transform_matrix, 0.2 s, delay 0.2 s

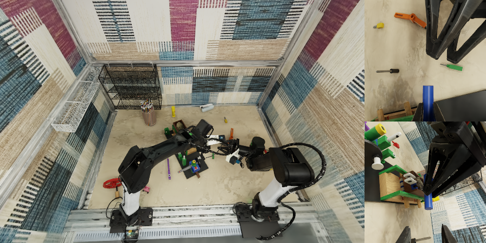R 311 -161 141, 35 93 -7, 40 -9 91, 35. L 322 -89 154, 36 -49 -79, -92 -6 -39, 11. Camera -111 61 889, 62 -2 -78, -3 -100 0
right matrix: -0.848 0.397 0.351 0.311 0.346 -0.086 0.934 -0.161 0.401 0.914 -0.065 0.141; gripper: 0.035
left matrix: -0.143 -0.921 0.362 0.322 -0.870 -0.057 -0.489 -0.089 0.471 -0.385 -0.793 0.154; gripper: 0.011

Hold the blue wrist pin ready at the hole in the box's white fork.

right matrix: -0.838 0.393 0.380 0.323 0.387 -0.065 0.920 -0.137 0.386 0.917 -0.098 0.141; gripper: 0.036
left matrix: -0.141 -0.922 0.362 0.322 -0.871 -0.058 -0.488 -0.089 0.470 -0.384 -0.795 0.154; gripper: 0.000
